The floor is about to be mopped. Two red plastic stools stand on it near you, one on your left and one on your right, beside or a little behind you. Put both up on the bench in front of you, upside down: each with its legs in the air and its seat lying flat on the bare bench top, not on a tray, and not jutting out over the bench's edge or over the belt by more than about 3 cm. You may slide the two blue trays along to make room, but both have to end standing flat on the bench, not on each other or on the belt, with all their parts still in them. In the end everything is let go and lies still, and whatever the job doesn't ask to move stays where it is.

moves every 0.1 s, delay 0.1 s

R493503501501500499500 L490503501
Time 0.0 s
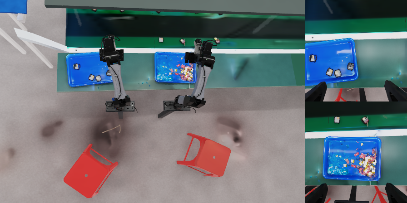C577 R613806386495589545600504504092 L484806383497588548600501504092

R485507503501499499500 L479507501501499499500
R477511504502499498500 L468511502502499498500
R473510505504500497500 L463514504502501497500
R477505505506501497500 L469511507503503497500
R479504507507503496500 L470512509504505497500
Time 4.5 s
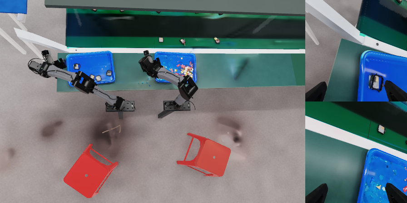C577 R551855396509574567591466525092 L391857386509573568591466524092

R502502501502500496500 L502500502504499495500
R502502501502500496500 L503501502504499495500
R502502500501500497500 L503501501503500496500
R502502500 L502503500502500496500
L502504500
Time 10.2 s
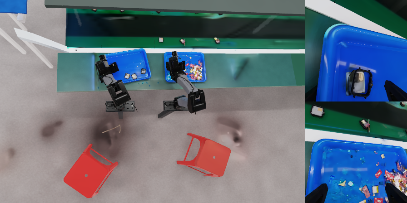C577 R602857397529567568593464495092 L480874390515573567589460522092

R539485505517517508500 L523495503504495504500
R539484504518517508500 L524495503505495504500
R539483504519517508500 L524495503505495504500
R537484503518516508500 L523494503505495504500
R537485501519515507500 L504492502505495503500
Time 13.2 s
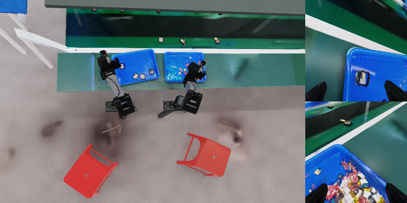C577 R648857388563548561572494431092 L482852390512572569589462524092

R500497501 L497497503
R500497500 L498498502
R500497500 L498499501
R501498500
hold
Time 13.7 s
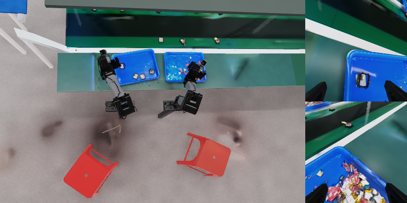C577 R648855389562547563573495431092 L481851391512571570590462523092

hold
hold
R509501495501504500500 L488502495501495500500
R517502491503507501500 L477503491503490499500
R525503485505511502500 L467505485504485498500
R528506483507512503500 L466509480504484496500
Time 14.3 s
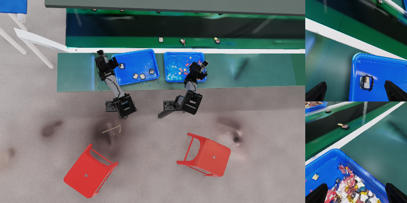C577 R652854387566545560569497427092 L475850390505569573588463529092

R525509484506511503500 L472515478503486494500
R524510484507511504500 L474515478504486492500
R524508483508511503500 L476514478505486491500
R523507484508511503500 L479512480506487492500
R523508482508511503500 L480511479506487492500
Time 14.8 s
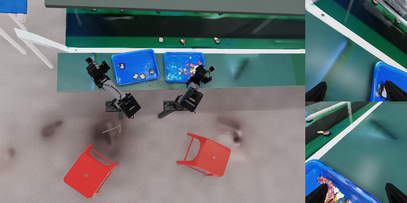C577 R664856379575543551554505416092 L458852381487564575579461548092

R523508481509511503500 L480512478507487491500
R521508481509510503500 L482512479507487491500
R520509480509510503500 L482513477507487491500
R520509480509511503500 L483513476508487491500
R518509481509510503500 L484513477508487492500
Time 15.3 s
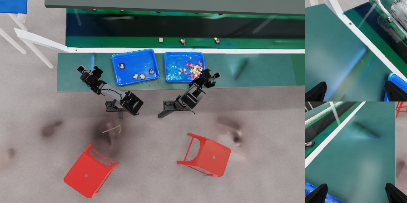C577 R675858370581541542539516409092 L444853371471560575565455561092

R518511479509511503500 L485515476508487491500
R518511477509511503500 L485516475508487491500
R517512478509510503500 L486517476508488491500
R516512476509510503500 L488519475508488490500
R515512476509510503500 L489520474509487490500
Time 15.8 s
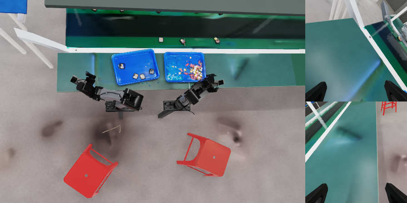C577 R684862360586540531522526406092 L432854359456555571549449570092

R514512477509510502500 L490519475509488491500
R513513476509510502500 L491521474510487491500
R513514475509511503500 L492521473510487491500
R513512475509510502500 L493521474510488492500
R512513475510510502500 L494521473510487492500
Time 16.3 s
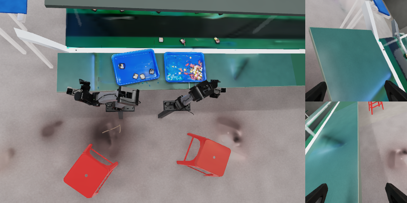C577 R691866348589541520505536407092 L423858344442552563531442575092

R513514474510511502500 L495522472511487492500
R512513475509510502500 L497521473510487492500
R512512475510510501500 L498522472511487492500
R513512474510511500500 L499522472511487493500
R514512475510510500500 L501524472511487493500
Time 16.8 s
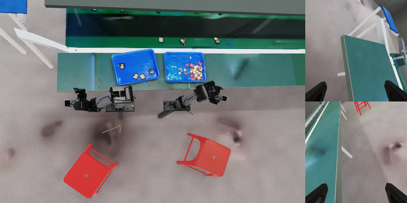C577 R695872335590543509488545412092 L416863329431550553511436576092

R514512475510510500500 L503524473511487493500
R516509474510511498500 L503523472511487494500
R516509475510510498500 L504523474511488494500
R514512474510510498500 L506524473512487494500
R513513472510511499500 L507525473512487494500
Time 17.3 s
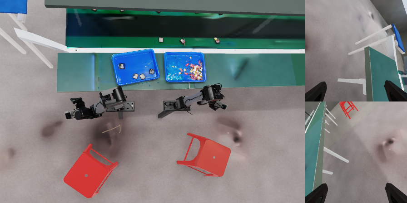C577 R699879322589545499471554421092 L413870312423549540492430571092

R513514473509510499500 L508524475512487495500
R512515473509510499500 L509525475512487495500
R510517472509510498500 L509524475512486496500
R508518472509510499500 L510524475512487496500
R507519471509511499500 L510524475512486496500
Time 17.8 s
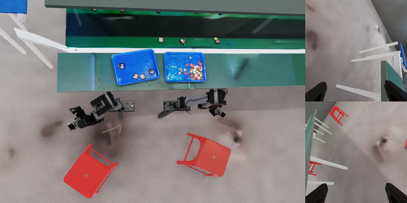C577 R701885308587547489458561433092 L413878296417550526474425561092

R507518470509511498500 L510524473511486497500
R506520471509510498500 L508523473511486497500
R504523471509510499500 L507523472510486498500
R503523471510510499500 L507522470510485499500
R502523471509510499500 L508524471510484498500
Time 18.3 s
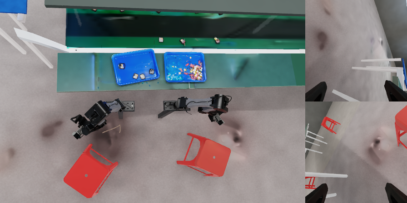C577 R702893294585549479448568448092 L415887282415551513460422548092

R500525471509511499500 L511526471510484498500
R498527472509511499500 L511527471509483498500
R497528472509510499500 L513528470509483498500
R496528472509510499500 L514529471509483498500
R495529472509510498500 L515530471509482498500
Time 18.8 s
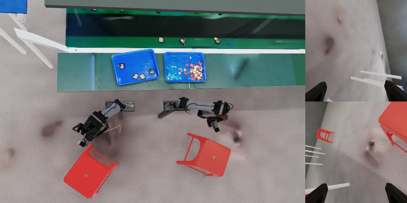C577 R701902281581551470441573465092 L419896267414551498451419532092

R494529473509510498500 L516531473510482498500
R492531474509510498500 L519533475510482498500
R491530475509510499500 L520534475510482498500
R491531475508510499500 L520535476510482498500
R489532476508510499500 L521536478510482498500
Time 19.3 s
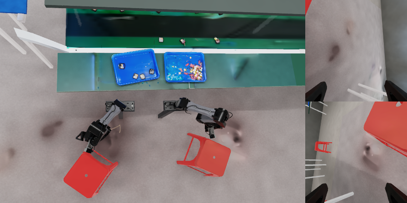C577 R699912268576553463438577482092 L424907252417552482445418515092

R487534477509510499500 L522536479510482499500
R485535478509510499500 L524537481510481499500
R484534479509510498500 L525538482511481499500
R484535480509510498500 L525538483510481499500
R483535481509510498500 L525538484510481499500
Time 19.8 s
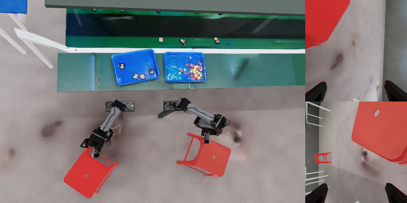C577 R694923256571555456439579500092 L431919239423554467444417498092

R482535481508510498500 L527540486510481499500
R480536482508510498500 L528541488511480500500
R479536484508510498500 L528542489511480500500
R477537485509510498500 L529542490511480500500
R477537486508510497500 L530542492510480500500
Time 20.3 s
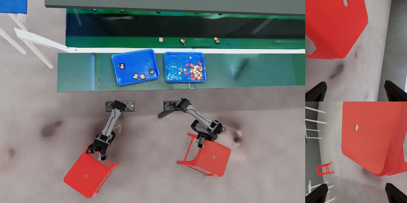C577 R687934245566556450443581516092 L439931228431555453447418480092

R477537487508509497500 L530541493510480500500
R475538489508510497500 L532543495510480501500
R475536492508509497500 L531542498510481501500
R477533494508508497500 L529539500510482501500
R482527498506506498500 L523533505509485501500
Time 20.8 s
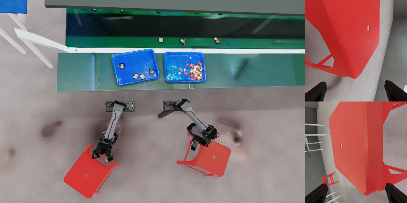C577 R678945237560558445450581531092 L449944219443557441454418465092

R485524500506505498500 L520529508508487501500
R487522503505504499500 L518527511508489500500
R487522504505503499500 L518525512508490500500
R487521505505503500500 L516523513508491500500
R489520506504502500500 L514523514508492500500
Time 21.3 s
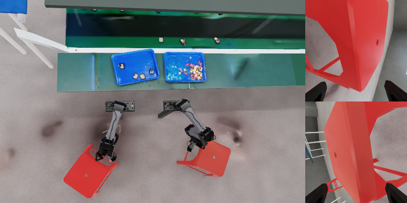C577 R673950233558558442456582537092 L454950215450557435460418458092

R490519506504502500500 L514523516508493500500
R491519506504501500500 L514524517508493500500
R490519506504502500500 L514524517508493500500
R490518507504501501500 L513522517508494500500
R492516509504500501500 L510519518508495500500
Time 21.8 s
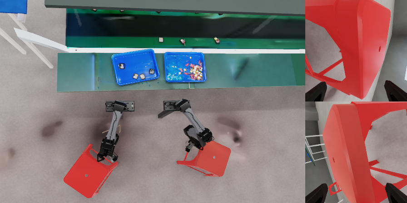C577 R671952231557557441459582540092 L457952213453557433464418456092

R493515511504500502500 L509518519508496500500
R495514511503499502500 L508518520508497500500
R495514511503499502500 L508518521507498499500
R495514511503499502500 L508518522508498499500
R495514511503499502500 L508518522508498499500
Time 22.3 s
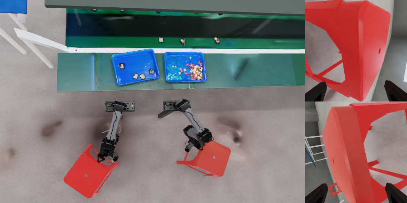C577 R670953231556558441460582541092 L458953212454557432465418455092

R495513510503499502500 L507515520507498499500
R498508507 L505510515505498499500
R500503503 L503505509503499500500
L501503504
L500501502
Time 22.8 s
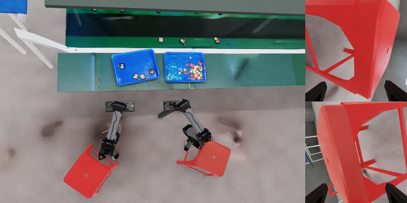C577 R669956233556560442458580543092 L459957217456561434465421450092

hold
hold
R504503497 L496502497
R507506494500498500500 L492504494499501501500
R511509490500497499500 L487507491498501502500
R512512491500496500500 L483509486496501503500
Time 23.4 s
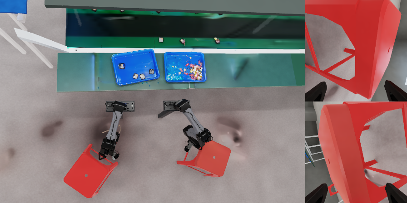C577 R671956231557558442459582541092 L459958217456561434466421449092

R512516494501495501500 L480509484495501503500
R512516494501494502500 L477508484495501503500
R512515494501493502500 L477507484495501503500
R513514493501493502500 L478506482495501504500
R515513493501493502500 L479505481495501504500
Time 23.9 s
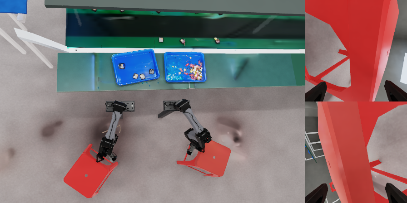C577 R677959225562555444460583538092 L453961211453554430469416455092

R515512493501493502500 L480504482496501503500
R515512494501493502500 L479503482497501503500
R514511494501494503500 L479503481497501502500
R512511495501496503500 L480502482
R511510496501497503500 L483503485
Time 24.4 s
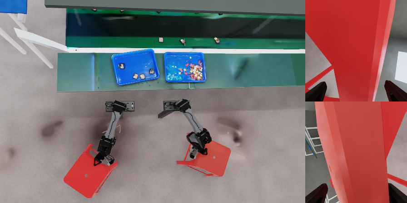C577 R684961219565554447459584535092 L448962203450548427473412461092

R510508498501497503500 L486503489
R510505499500497503500 L487503491
R507503501500498502460 L490503495501501500460
R505502501499498501460 L491502497501501500460
R506500500499498501460 L492501499500501500460
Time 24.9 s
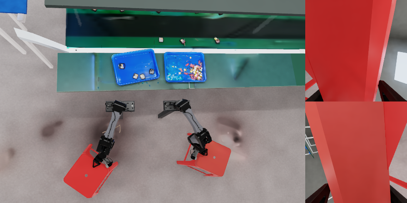C577 R686963218565556448457583536083 L445963199450547427473412461071

R503502501500499502460 L492501499500501500460
R500505502501500502460 L493501499500501500460
R499506502501500503460 L492501498500501500460
R499506502501500503460 L492501498
R503499500 L491494494
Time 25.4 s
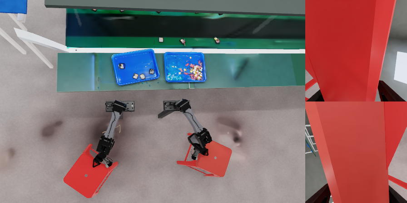C577 R688962217567554448458584534080 L445963199450547427474412461070

R506492499501500502490 L490487491
R513480496501500501490 L485473484
R520467493500500499490 L481460477
R528449489499500497490 L475441469
R533434484498500495490 L471426461
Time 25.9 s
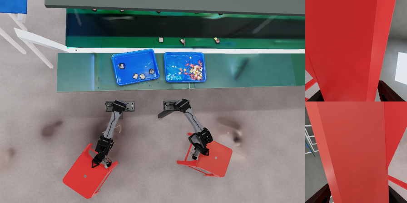C577 R689960217566555448457584534078 L443960198451549428472413459069

R527442483498500494460 L476435466496501503490
R527435480498502492460 L475425464494501505460
R526429478498503490460 L476417464493500505460
R519439481499504490460 L481426469494500506460
R517447478497505490460 L482433467491499507460
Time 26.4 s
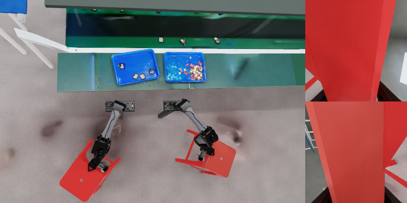C577 R697947217568555451455584531065 L438947193453556432468417454061

R519435477496505488460 L479421466489500508460
R516440479496505489460 L482429470490500507460
R516442479496505489460 L482431471489500507460
R517447477495504488460 L482435468487500509460
R521431476494504487460 L478416465486501509490
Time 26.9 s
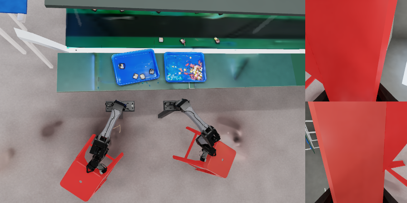C577 R699941216568555451455583533059 L436941192454559434466420451057

R520432476494504487460 L478417466485501509490
R520435476494504487460 L478419465485501509490
R520443476492503487460 L478423463483501510490
R516452479492503489460 L479428465482502510460
R515454480491502489460 L479428465481502511460
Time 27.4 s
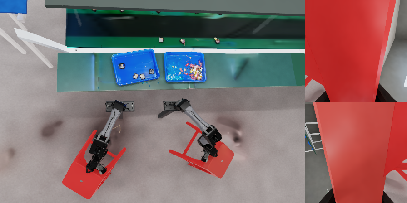C577 R700936216567556451457583536051 L436939192456563436465422448053

R516453479491502489460 L479428465481502511460
R516454480491502489460 L479429465481502510490
R516455480491501490490 L479429464481502510490
R517457480489500490490 L479432465481502510460
R516459481488499491490 L480436466481502510460
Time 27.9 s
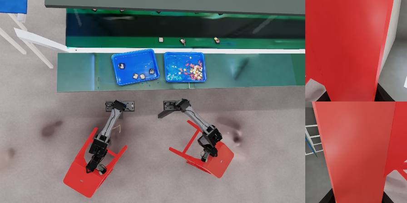C577 R699935215566557451459582540051 L436937191456563436465423447051

R520442483486497492490 L475418469480504508460
R519446485486496492490 L478428474482504507460
R521432487485495493490 L477421482484506503490
R525426493483492496490 L475424495485510496490
R526422503482489500490 L476427511488513489490
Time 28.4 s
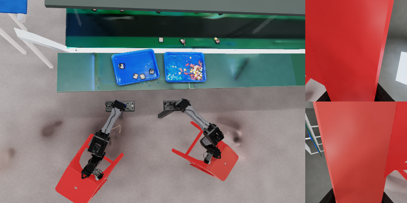C577 R702922212568552449463585537051 L430915184451553431468415457051

R528425512480485505490 L476438523489517483490
R528431518478482508490 L477450528489518480490
R525443521477481511490 L480462531489519478490
R520453522477481513490 L484470532488519476490
R516462522477481514490 L488475532488519476490
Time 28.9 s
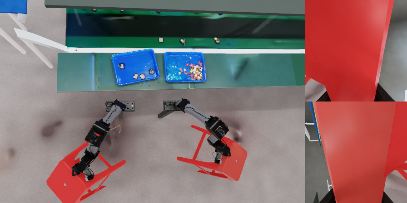C577 R711896219573549453453586518051 L420890195446557438447420472051

R514467523477481515490 L490477531486519475490
R512474517478484512490 L493482522486516479490
R511478511480486509490 L497486513486512482490
R511480504481489506490 L500490503486508486490
R509481500482491505490 L504494499488505487490
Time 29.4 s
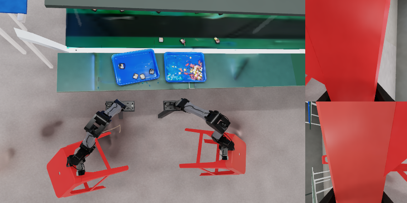C577 R714888229574555461440580499051 L413882209444565449429430490051

R509480498483492503490 L506497496488504488490
R510480498483493503490 L506497495488503489490
R510478496482493502490 L505495494488503489490
R511477496482493501490 L503493494487503489490
R511477495482493501490 L503492493487503490490
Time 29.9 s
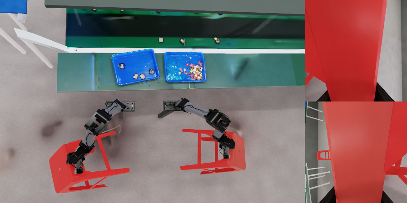C577 R714888232573558464436576493051 L413882213445568451424435495050

R510479493483494500490 L503494491487502491490
R509481492484495500490 L505496488488500492490
R508483491485496500490 L506499487489499492490
R508484491485496500490 L507500487489499492490
R508484491486496499490 L507500487489499492490
